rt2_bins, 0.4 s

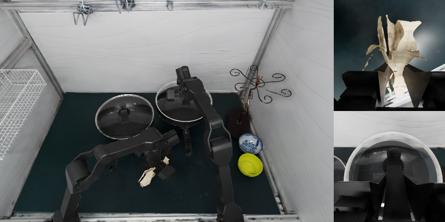R 561 -173 180, 58 -2 -81, -2 -100 2, 27. L 221 -19 73, -3 4 -100, -69 -72 -1, 21. Camera -136 -66 890, 65 -2 -76, -2 -100 0

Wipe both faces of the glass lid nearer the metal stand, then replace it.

0 121 135 142 145 120 122 255 122 135 135 127 134 137 255
